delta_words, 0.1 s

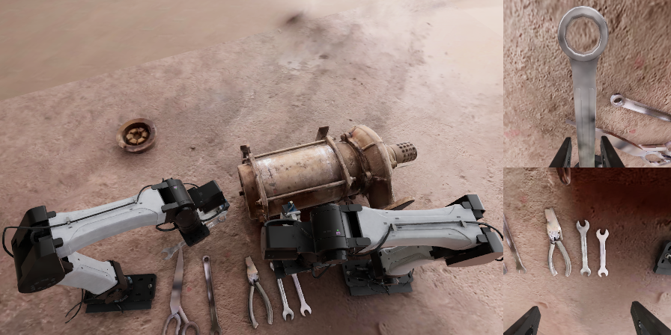R 96 654 122, -10 99 -1, 97 10 22, 85. L -170 763 223, -2 100 -1, 57 0 -82, 29. Camera 864, -1 86 50, 100 1 0

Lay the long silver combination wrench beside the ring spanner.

R right 22 up 35 away 34 tipaway 2 tipleft 3 open 9 L right 10 up 1 near 24 ccw 10 close 29
